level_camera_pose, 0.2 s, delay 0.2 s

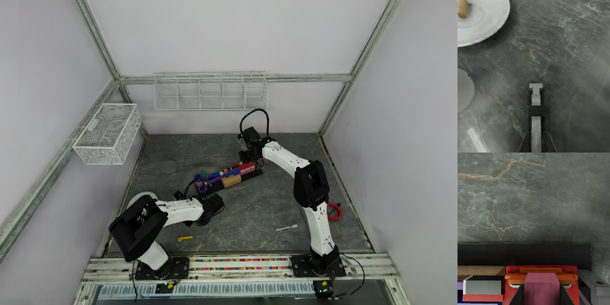R 97 769 597, -18 89 42, 91 -1 41, 27. L -191 824 339, -56 70 45, 63 0 78, 11. Camera 871, 1 77 64, 100 -1 0
R524692399482589542591499541027 L452706335444570545563500578011

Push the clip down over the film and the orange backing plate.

R525694398483589542591498541016 L452706335444569545563500578010
